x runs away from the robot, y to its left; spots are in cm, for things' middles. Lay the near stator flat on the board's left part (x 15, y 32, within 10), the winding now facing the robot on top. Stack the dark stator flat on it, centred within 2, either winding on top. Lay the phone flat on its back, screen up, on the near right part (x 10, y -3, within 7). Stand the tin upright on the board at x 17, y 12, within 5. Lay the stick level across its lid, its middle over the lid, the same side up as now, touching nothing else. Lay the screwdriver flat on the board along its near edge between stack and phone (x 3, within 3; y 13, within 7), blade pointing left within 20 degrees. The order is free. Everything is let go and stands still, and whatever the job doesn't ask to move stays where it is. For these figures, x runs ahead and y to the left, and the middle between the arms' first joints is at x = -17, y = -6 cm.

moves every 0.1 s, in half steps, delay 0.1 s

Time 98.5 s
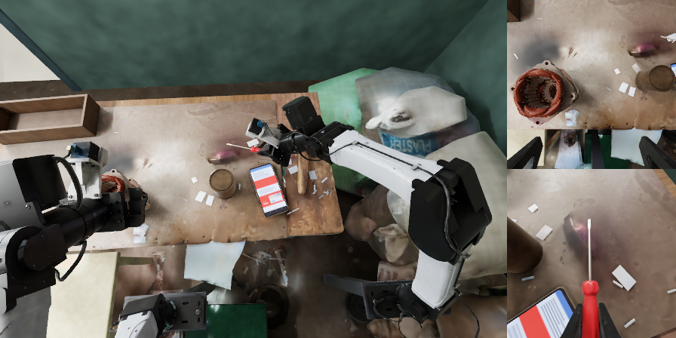C569 R504667325433573514524503597016 L435623281497588548600500507094

R468440435505492509490
R466436435507492509490
R466436435507490509490
R464438436509488511490
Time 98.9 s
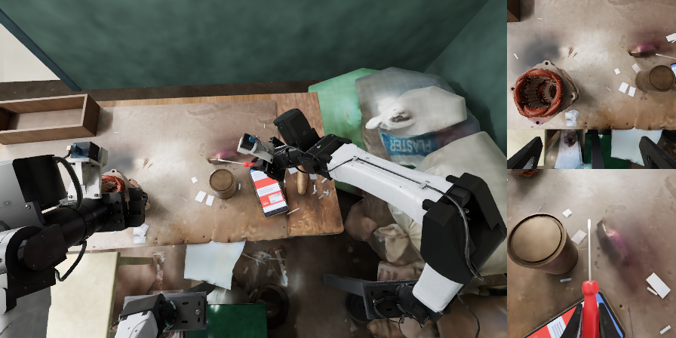C569 R499663312432573509518505598016 L435623281497588548600500507094

R464446434509488509490
R464454432509486509490
R460464432509486509490
R460470434509486509490
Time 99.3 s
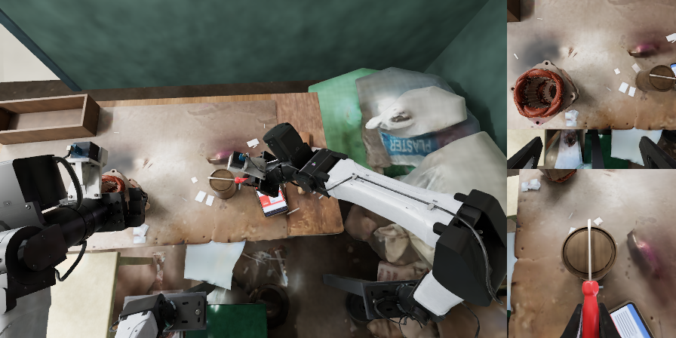C569 R494660301431572503510505599016 L435623281497588548600500507094

R459480438507488507490
R457488442507490507490
R457498446510492505490
R456510450510492505490
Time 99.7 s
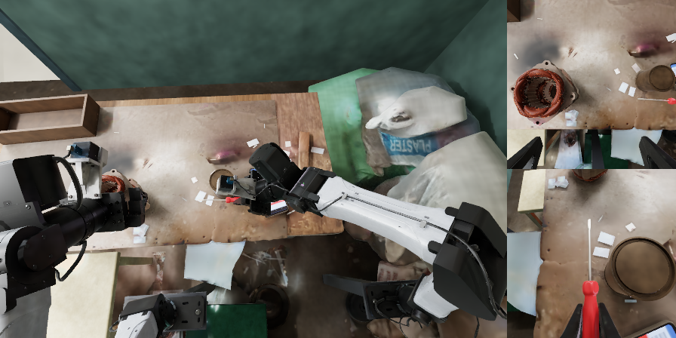C569 R487663286432573497500505600016 L435623281497588548600500507094

R458522454508494503490
R457534460506494503490
R470530479
R477542486
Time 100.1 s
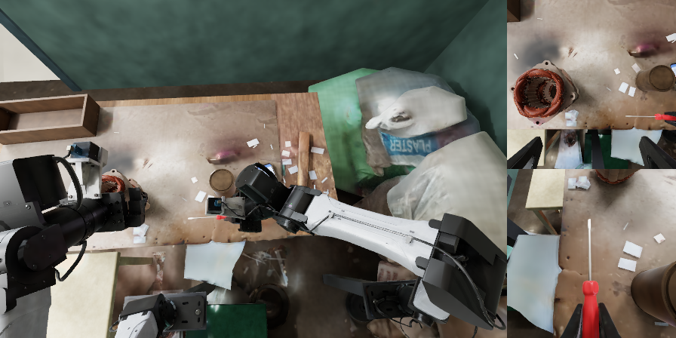C569 R482667277432574494495503600016 L435623281497588548600500507094

R481540490504502500490
R477538490
R479526492
R484524499504500504490
